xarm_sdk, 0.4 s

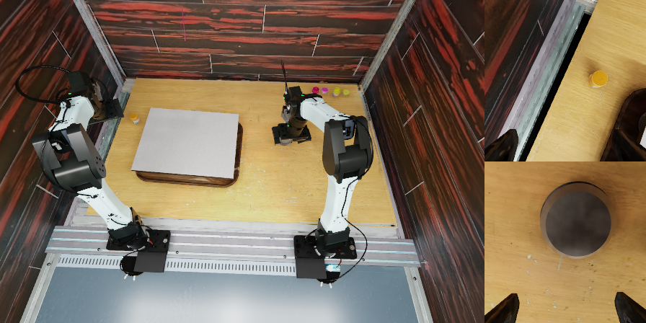R 388 -199 60, 10 7 -99, 19 -98 -5, 90. L 416 481 150, 51 22 -83, 39 -92 0, 87. Camera -190 -31 886, 50 1 -86, 3 -100 1
right.set_servo_cartesian([388.3, -198.6, 59.9, -177.0, -6.4, 10.7])
right.set_gripper_position(847)
left.set_servo_cartesian([415.8, 481.1, 149.5, 179.8, -33.6, 23.3])
left.set_gripper_position(815)

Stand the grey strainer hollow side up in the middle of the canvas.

right.set_servo_cartesian([442.8, -197.9, 95.0, -179.6, -18.5, 13.7])
right.set_gripper_position(845)
left.set_gripper_position(820)
